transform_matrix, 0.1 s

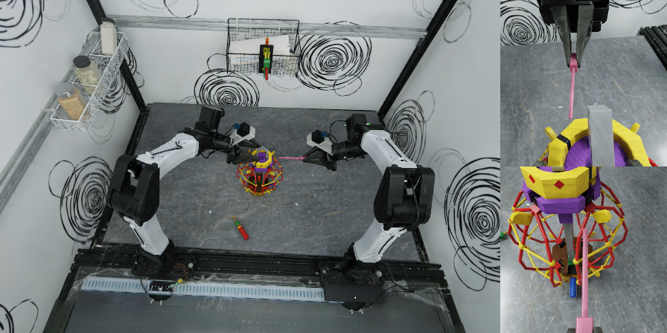R 328 -152 196, 5 84 -53, 100 -4 2, 10. L 319 18 232, -3 -95 -31, -100 5 -6, 49. Camera -197 24 930, 55 1 -84, 4 -100 1
right matrix: 0.007 0.999 0.047 0.328 0.535 -0.043 0.844 -0.152 0.845 0.019 -0.535 0.196; gripper: 0.010
left matrix: -0.068 -0.997 -0.027 0.319 -0.309 0.047 -0.950 0.018 0.949 -0.056 -0.311 0.232; gripper: 0.049

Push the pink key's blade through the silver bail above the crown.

right matrix: 0.010 1.000 0.025 0.330 0.499 -0.027 0.866 -0.139 0.867 0.004 -0.499 0.203; gripper: 0.000
left matrix: 0.002 -1.000 -0.011 0.323 -0.379 0.009 -0.925 0.021 0.925 0.006 -0.379 0.202; gripper: 0.050
